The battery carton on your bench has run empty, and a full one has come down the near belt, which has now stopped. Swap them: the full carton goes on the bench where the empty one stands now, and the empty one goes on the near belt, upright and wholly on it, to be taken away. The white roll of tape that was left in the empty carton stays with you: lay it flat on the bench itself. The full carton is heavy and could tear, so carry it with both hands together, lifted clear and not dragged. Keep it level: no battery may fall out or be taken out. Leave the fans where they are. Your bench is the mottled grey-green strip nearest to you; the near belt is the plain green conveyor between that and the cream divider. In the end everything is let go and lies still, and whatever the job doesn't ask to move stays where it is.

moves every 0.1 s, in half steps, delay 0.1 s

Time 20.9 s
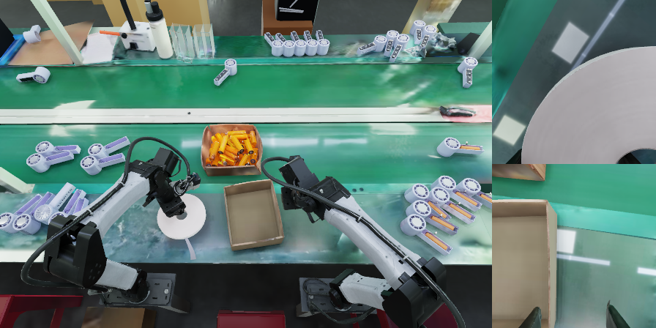C558 R533696338492589544599501514046 L439717340512599507556500417065

R478560497 L502520500510504491490
R486550497 L504510500508504492490
R494540498 L508502506508502492490
R498534500 L512500507508502492490
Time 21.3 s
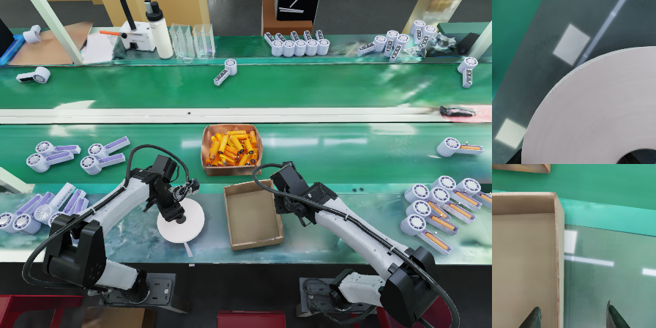C558 R529704338492589544599502514046 L437724339512599508554500416065

R500534498 L512502507508502492490
R500530498 L512502505506500492490
R502528498 L512500505504500492490
R500526498 L514498507504500494490
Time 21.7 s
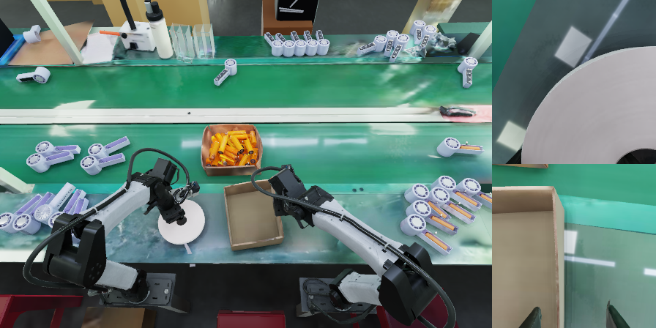C558 R529709338493589544599502513046 L437727339513599510554501416065

R500524498 L514500507504500494490
R500524498 L514500507504500494490
R502520498 L512494507504500494490
R502514498 L514488507504500494490
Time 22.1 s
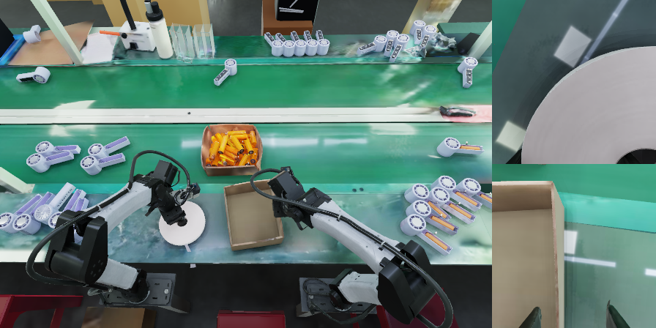C558 R528711338493589544599502513046 L437730339513599509554501416065

R502510498 L515484509506500492490
R502508500 L515484509506500492490
R502508500 L515482509506500494490
R502508500 L515482509506500494490
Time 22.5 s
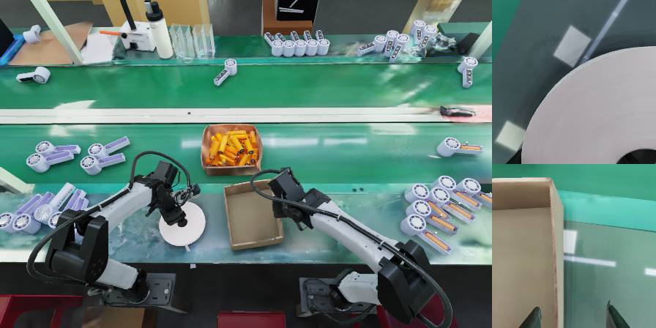C558 R528712338493589544599502513046 L437731339513599509554501416065

R502508500 L515480509506500494490
R502508500 L515482509506500494490
R502506498 L515482509506500494490
L515480509506500494490
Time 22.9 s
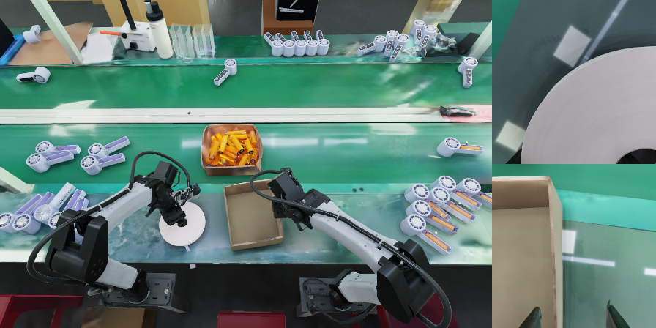C558 R529713338494590544599501513046 L437731339513599509554501416065

L515480509506500494490
L515480511506500494490
L515480509506500492490
L515480509506500494490
R478512509 L510492507506500494490
R459522516 L506504504506500494490
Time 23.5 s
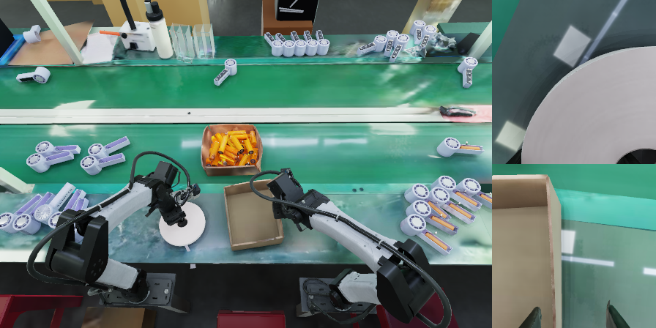C558 R528713338494589545599500512046 L437731339513599509554501416065

R467542514 L506510502504500494490
R481546511 L508512504504500494490
R496542504 L510508507504500494490
R504546496 L510512505
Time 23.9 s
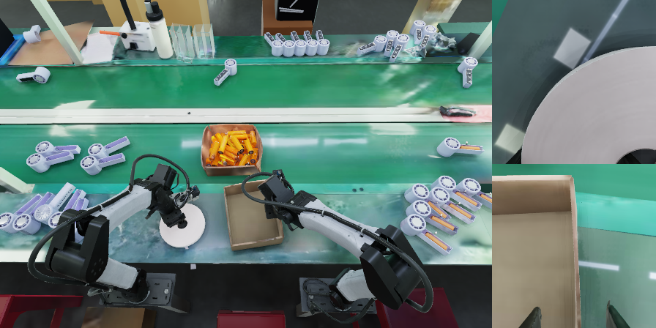C558 R523720340493589545599501513046 L436734338515598510553501416065

R504528496498502498460 L510510505502500498514
R502514498500502498460 L510510503502500498513
R500502500500500500479 L510508503502500498511
R500502502500500500495 L510510495
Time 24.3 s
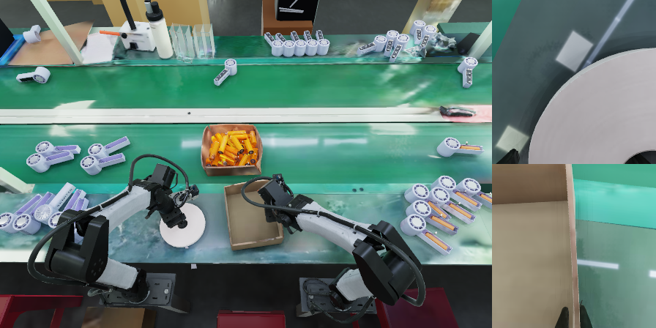C558 R523725340494589545599500512006 L436734340515598512554502416077

L510510495
L510510495
R500480500 L512480499
R500458500 L512452503
R498420502 L514408507
R493386510504500506496 L520366529510500495500
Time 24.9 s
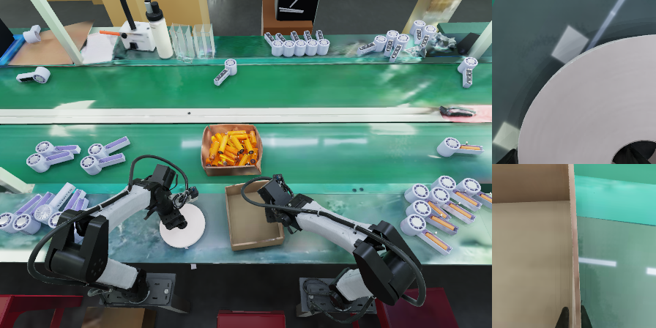C558 R525724338497591542599498512005 L435733336514599506554498416077

R485400519511500509496 L522384541518500493500
R481424523515500513496 L522418539522500491500
R489454515511500509496 L517452523516500493500
R493464510506500508496 L517460517512500493500
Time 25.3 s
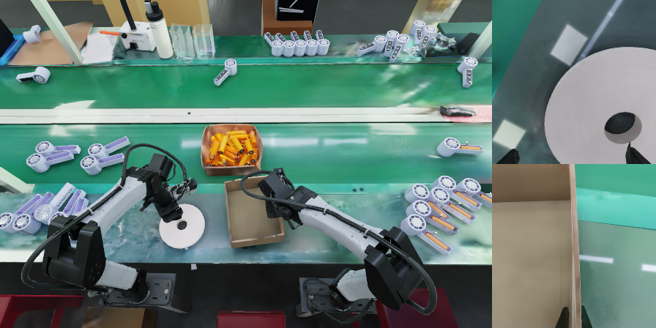C558 R524715338497591542599498512005 L436722339514599507554498416077

R493464510506500508496 L515460515512500493500
R493464510508500508496 L515460515512500493500
R491462511508500508496 L517460515512500493500
R491462511508500508496 L517460515512500493500
R491462511508500508496 L517460515512500493500
R491462511508500508496 L515460515512500493500
R491462511508500508496 L515460515512500493500
R491466511506500508496 L515462515512500495500
R494478508504500504496 L515466515510500495500
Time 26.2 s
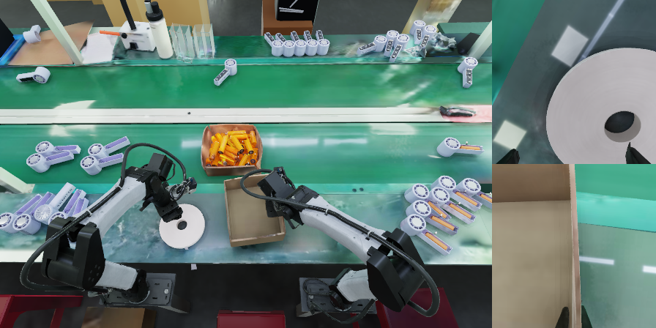C558 R524713339496590543599499512005 L436721339514599508554499416077

R498492504 L515468515510500495500
L515468515510500495500
L515470513510500495500
L515470513510500495500
